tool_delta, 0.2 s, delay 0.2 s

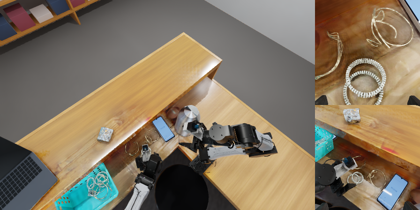R 115 706 208, -83 52 23, 27 1 96, 79. L -62 1016 175, -14 73 67, 98 1 19, 88. Camera 1092, 0 89 45, 100 0 0

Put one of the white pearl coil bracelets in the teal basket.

R500500500500500500501 L491499545485498517491
